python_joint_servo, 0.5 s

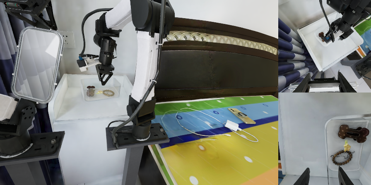R joints 21 93 70 -63 -6 -79, 272 -54 193, 3 14 -99, 98 19 6, 46. L joints -16 48 83 -85 11 9, 150 107 411, 57 -35 -74, -49 -87 3, 45. Camera -320 -37 440, 84 -30 -45, -27 -95 14
right.servo_j([0.365, 1.618, 1.222, -1.105, -0.111, -1.384])
right.gripper.move(0.046)
left.servo_j([-0.279, 0.834, 1.446, -1.475, 0.187, 0.165])
left.gripper.move(0.045)

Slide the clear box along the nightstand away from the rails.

right.servo_j([0.382, 1.646, 1.225, -1.091, 0.020, -1.438])
left.servo_j([-0.290, 0.830, 1.495, -1.466, 0.167, 0.167])
left.gripper.move(0.027)
